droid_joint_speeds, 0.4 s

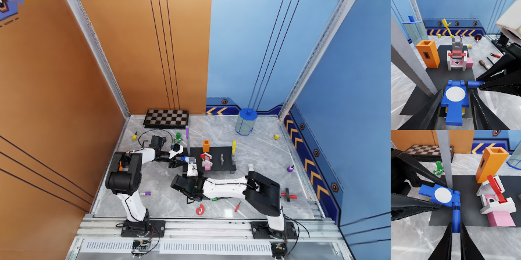R joints 72 115 75 -21 51 55, 261 77 87, 84 4 -54, 5 -100 1, 13. L joints -6 105 54 -18 70 67, 321 117 102, 4 -95 -31, -100 -5 1, 48. Camera -131 52 897, 64 1 -77, 1 -100 -1

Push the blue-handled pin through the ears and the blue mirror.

[-0.06, 0.01, 0.02, 0.04, 0.02, -0.01, 1.00, 0.00, 0.00, 0.00, 0.00, 0.00, 0.00, 0.49]
